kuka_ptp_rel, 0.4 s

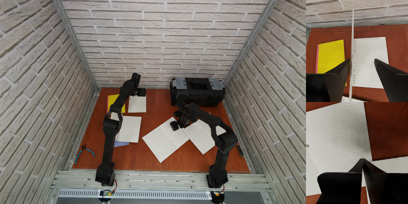R joints 24 111 78 -53 0 -1, 338 -157 40, 7 3 -100, 41 -91 0, 0. L joints -15 133 127 -52 -16 -10, 568 209 142, 56 15 -81, 5 -99 -14, 48. Camera -122 52 890, 63 0 -78, 1 -100 1

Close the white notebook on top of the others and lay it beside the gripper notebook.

R: PTP_REL {A1 0.56, A2 1.23, A3 1.50, A4 -1.03, A5 -0.25, A6 0.58}
L: PTP_REL {A1 -1.57, A2 -0.29, A3 -3.18, A4 4.14, A5 1.20, A6 -2.38}
L: GRIP(47.8)
